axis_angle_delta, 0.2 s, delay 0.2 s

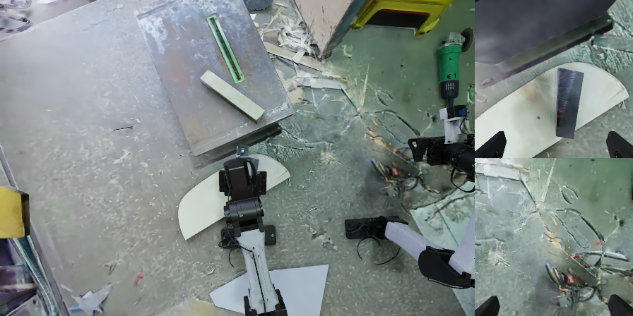R 275 -278 297, 45 -1 -89, 1 -100 1, 95. L 223 239 199, 39 -6 -92, -10 -99 2, 90. Camera 192 263 1072, 10 -1 -100, -7 -100 0

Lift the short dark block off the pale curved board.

left position: -1.3 -1.4 -4.0; rotation: 0.28 -0.38 -0.88 4.2; gripper: 8.8
